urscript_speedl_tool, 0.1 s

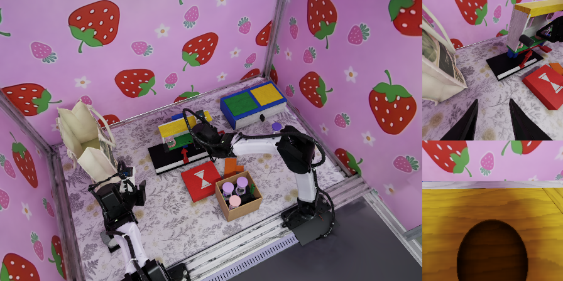R -52 946 685, -31 50 81, 93 -2 37, 43. L -279 939 441, 8 50 86, 100 -1 -8, 50. Camera 1096, 0 83 56, 100 1 0

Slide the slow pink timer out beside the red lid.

speedl(in_tool([0.003, -0.003, -0.005, 0.00, 0.00, 0.00]), a=5) # right
rq_move(165) # right
speedl(in_tool([0.000, 0.000, 0.000, 0.00, 0.00, 0.00]), a=5) # left
rq_move(115) # left
